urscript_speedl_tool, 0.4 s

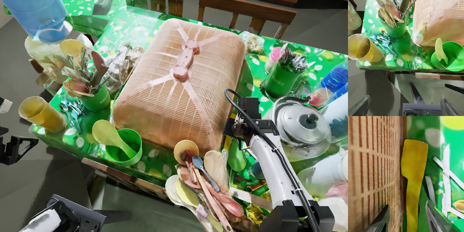R 236 693 293, 5 92 39, 94 8 -32, 48. L -406 454 174, 20 83 52, 94 -1 -34, 92. Camera 768, 0 89 46, 100 0 0

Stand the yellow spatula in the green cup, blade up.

speedl(in_tool([-0.005, 0.004, 0.024, -0.01, -0.07, 0.03]), a=5) # right
rq_move(124) # right
speedl(in_tool([0.000, 0.000, 0.000, 0.00, 0.00, 0.00]), a=5) # left
rq_move(0) # left
